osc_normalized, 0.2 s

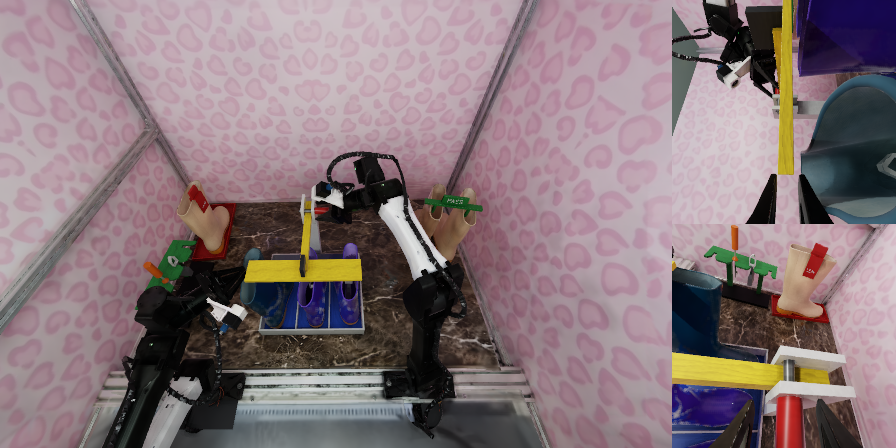R 399 -28 324, 15 87 -48, 96 -1 28, 49. L 215 174 293, 65 -76 0, 0 0 -100, 16. Camera -112 -82 889, 63 1 -78, -1 -100 -2

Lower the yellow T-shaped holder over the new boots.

[-0.077, -0.127, 0.052, -0.013, 0.053, 0.028, -0.08, 0.006, 0.097, 0.084, 0.005, -0.049, 0.103, 0.49]
